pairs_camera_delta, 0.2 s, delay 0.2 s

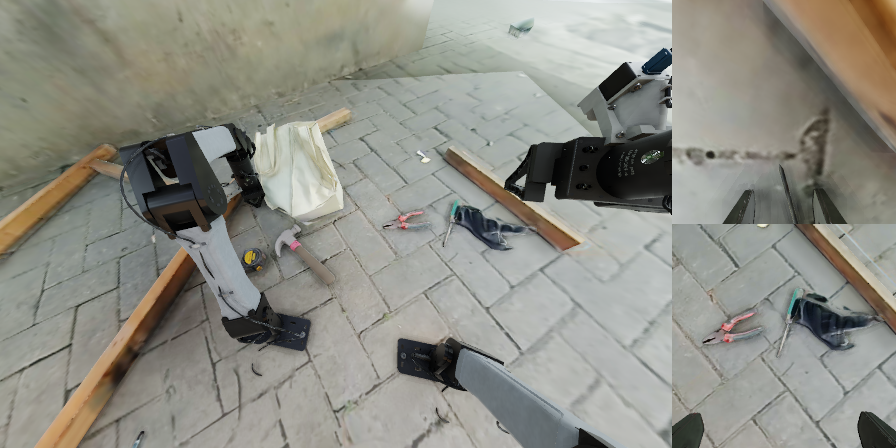R 312 -55 276, 17 -2 99, 98 12 -16, 92. L -286 -81 671, -8 56 83, -50 -74 45, 36. Camera 551, -9 -45 -89

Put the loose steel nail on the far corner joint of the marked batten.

R: position x=+0 y=+0 z=+0 | L: position x=+0 y=+0 z=+1 rotation rx=+0.0 ry=-0.1 rz=-0.1 grip=-36
